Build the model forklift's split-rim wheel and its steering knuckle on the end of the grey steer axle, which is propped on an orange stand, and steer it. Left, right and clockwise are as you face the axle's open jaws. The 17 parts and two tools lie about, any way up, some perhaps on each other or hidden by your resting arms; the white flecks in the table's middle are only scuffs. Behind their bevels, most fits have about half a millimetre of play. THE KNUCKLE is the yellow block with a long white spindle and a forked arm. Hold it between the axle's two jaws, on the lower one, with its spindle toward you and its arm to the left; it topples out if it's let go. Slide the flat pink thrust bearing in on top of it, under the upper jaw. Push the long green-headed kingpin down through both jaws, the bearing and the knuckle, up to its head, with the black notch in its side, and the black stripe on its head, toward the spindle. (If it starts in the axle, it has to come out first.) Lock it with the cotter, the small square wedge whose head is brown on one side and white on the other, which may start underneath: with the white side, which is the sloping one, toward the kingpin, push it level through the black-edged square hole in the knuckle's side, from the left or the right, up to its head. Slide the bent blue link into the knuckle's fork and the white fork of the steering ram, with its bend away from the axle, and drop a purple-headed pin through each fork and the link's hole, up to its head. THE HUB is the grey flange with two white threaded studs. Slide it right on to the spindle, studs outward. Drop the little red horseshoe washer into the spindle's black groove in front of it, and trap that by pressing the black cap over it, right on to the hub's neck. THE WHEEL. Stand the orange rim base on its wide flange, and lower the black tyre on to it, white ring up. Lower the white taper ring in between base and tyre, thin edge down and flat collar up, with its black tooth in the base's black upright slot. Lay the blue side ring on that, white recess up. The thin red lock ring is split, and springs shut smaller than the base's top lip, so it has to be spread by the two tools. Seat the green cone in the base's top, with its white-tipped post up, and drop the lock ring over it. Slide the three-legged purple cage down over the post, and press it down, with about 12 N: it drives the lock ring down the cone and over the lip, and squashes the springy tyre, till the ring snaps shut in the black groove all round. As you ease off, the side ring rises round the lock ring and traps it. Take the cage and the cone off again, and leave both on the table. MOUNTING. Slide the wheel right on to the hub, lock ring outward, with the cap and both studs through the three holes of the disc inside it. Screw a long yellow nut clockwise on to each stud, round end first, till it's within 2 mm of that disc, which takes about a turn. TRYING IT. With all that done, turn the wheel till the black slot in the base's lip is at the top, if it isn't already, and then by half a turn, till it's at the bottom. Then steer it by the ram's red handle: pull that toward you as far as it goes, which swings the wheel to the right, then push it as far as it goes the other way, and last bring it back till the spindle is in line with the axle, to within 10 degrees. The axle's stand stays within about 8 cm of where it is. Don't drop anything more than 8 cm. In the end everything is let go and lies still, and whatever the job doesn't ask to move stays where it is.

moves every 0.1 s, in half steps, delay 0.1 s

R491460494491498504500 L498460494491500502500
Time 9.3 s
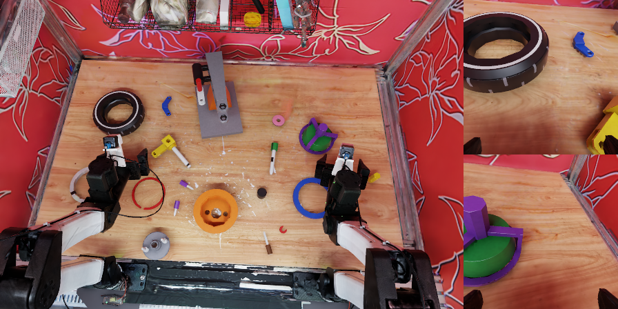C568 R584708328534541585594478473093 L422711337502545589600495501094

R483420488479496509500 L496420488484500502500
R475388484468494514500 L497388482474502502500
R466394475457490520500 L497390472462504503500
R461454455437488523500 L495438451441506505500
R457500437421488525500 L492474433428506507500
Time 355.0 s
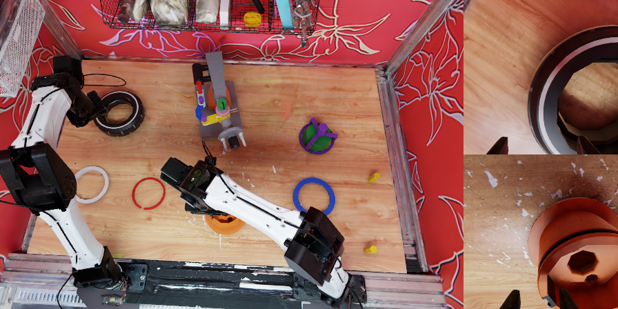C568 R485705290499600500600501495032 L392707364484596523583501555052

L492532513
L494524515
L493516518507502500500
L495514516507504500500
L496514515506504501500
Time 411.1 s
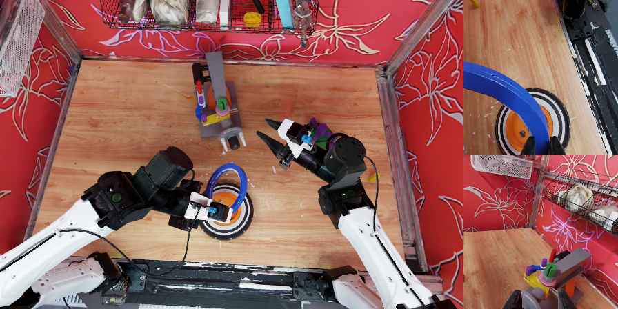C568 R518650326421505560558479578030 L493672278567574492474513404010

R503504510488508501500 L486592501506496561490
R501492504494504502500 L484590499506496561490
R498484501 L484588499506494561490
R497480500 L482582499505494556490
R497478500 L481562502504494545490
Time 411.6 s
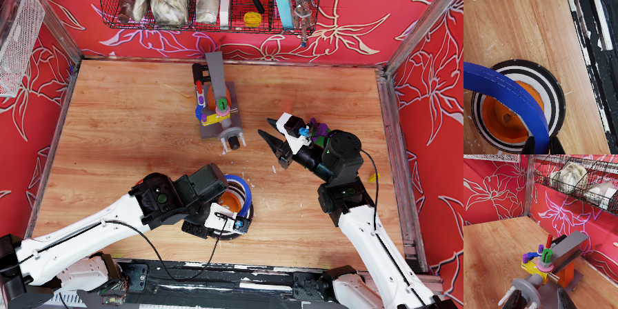C568 R519654328424512564562485577030 L493687276538592495468508405010

R497482500 L480554503505494539490
R499488498 L481546502504494535490
R499494498 L483544498503494533490
R499496498 L483542498500496530490
R499496498 L483538498499496528490
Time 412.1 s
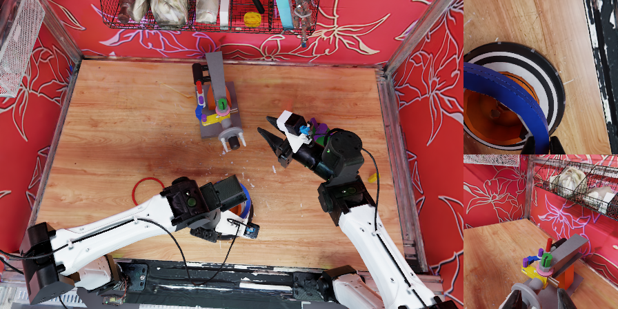C568 R519652329424511564563485577030 L493696276520598498468505405010

R499496498 L483532498499496526490
R500496500 L485532496499496526490
L484532495499496526490
R502496499 L482534496499498526490
R502496499 L482528496500498523490
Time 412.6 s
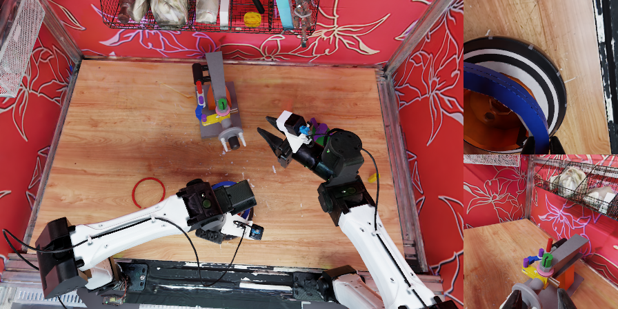C568 R518652328424511564562485577030 L493700276511599500469503405010

L480522497499498518490
L483516498498498514490
L483514498497498512490
L483514498497498512490
L483514498497498512490
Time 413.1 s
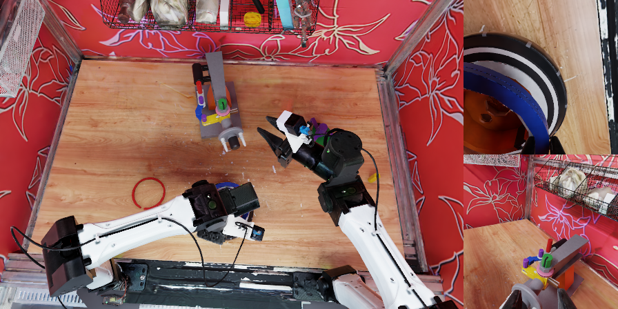C568 R518652329424511564562485577030 L493701276507600500469502405010

L486514498498498511490
L489510498499498508490
L494504499
hold
hold
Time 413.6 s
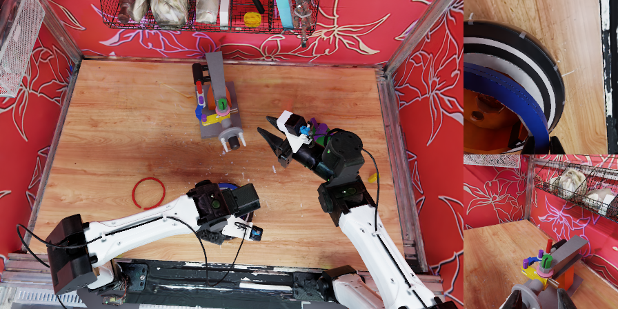C568 R519651328424510564562485577030 L491703276502600499470500405010

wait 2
L500506497
L499510496
L499516496
L498520497
L498520497
L498514497
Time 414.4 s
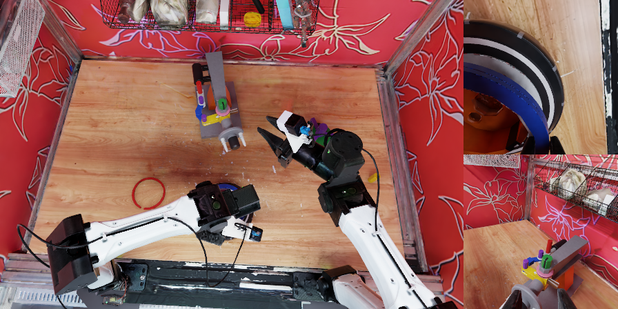C568 R519651328424510564562485577030 L491704276501600499470500405010

L499510498
L499510498
L499510498
L498510497
L498508497
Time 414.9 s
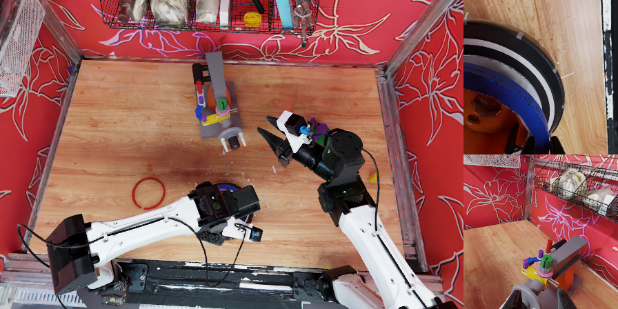C568 R519651328424510564562485577030 L491705275502600499470500405010

hold
hold
hold
L500504500
L498510501
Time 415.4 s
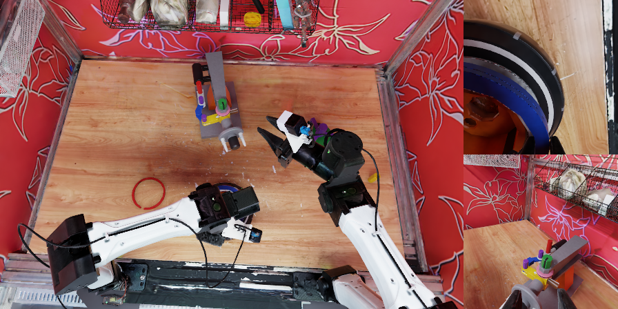C568 R519651328424510564562485577030 L491706275502600499470500405010

L498510501
L497510500
L496512498
L496512501
L495512506
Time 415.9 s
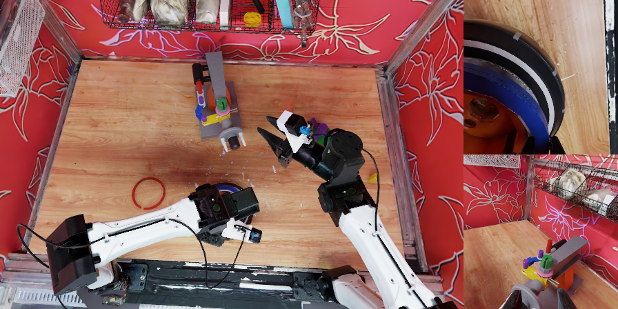C568 R519651328424510564562485577030 L491706275502600500470501405011

L496510508
L499510508
L498510507
L498510507
L498506507
L496506505
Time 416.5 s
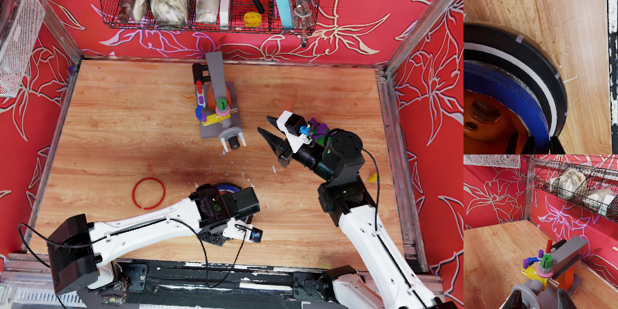C568 R519651328424510564562485577030 L491707276502600500470501405011

L496506505
L496506505
L498506504
L498504504
L498502504
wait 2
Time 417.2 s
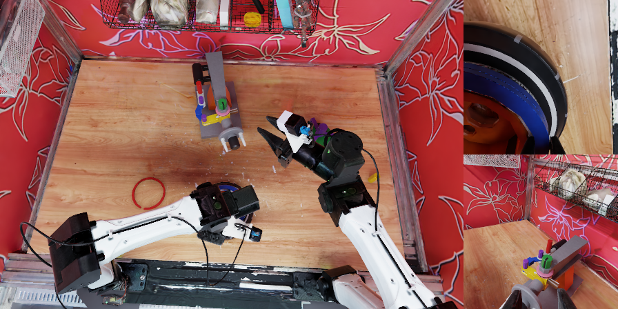C568 R519651328424510564562485577030 L491707276502600499469500405011

L500500500503498500514
L500500500501498502506
hold
hold
hold
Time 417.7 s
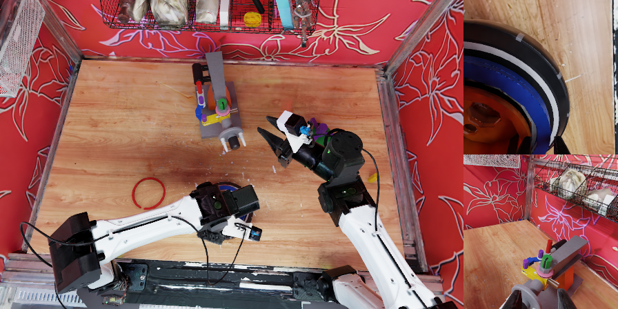C568 R519651328424510564562485577030 L491708277502600500469500405016

hold
hold
hold
hold
hold
hold
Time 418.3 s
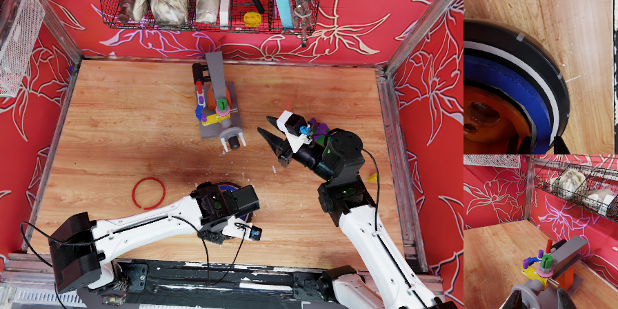C568 R519651328424510564562485577030 L491708277502600500470500405016

L500478500
L500458500
L500440500
L499434498
L492452496
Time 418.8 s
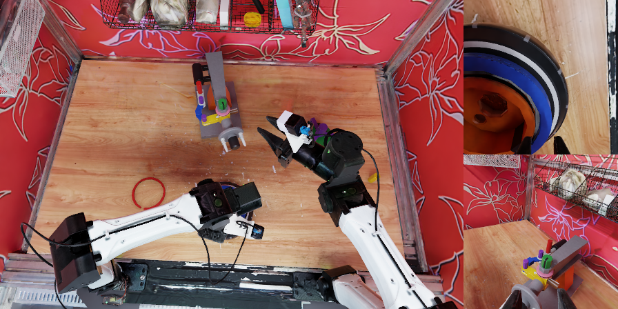C568 R519651328424510564562485577030 L492702277502600500470501404016

L490472493
L488488494
L492490496
L497490500
L499490498
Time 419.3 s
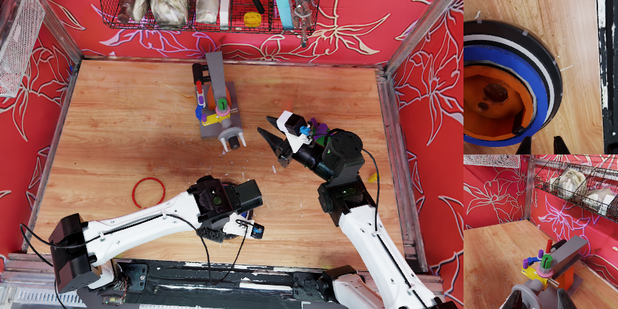C568 R519651328424510564562485577030 L491699277500600499470499404016

L500490500
L502492499
L503492500
L503492500
L501492502
L501492502
L503496500
L502498499
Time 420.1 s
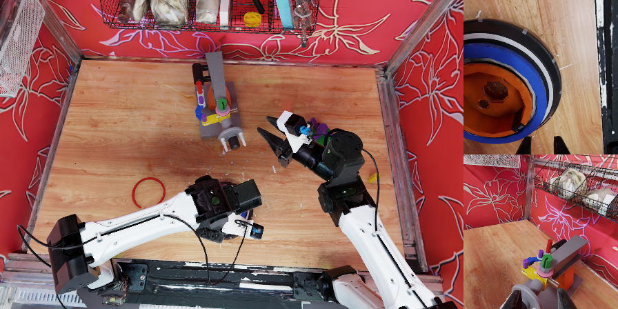C568 R519651328424510564562485577030 L491698276501600499470500404016

hold
hold
R527512512489508496500
R551524524479516489500
R547522522479514489500
R554520524475516487500
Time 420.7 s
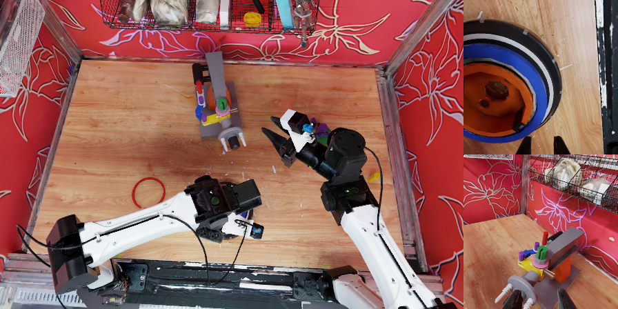C568 R523654330427516567566488574030 L491697277501600500470500404016

R557528525471518485500
R546526521473514488500
R551542524469518486519
R555554526464518485519
R548544524469516486511
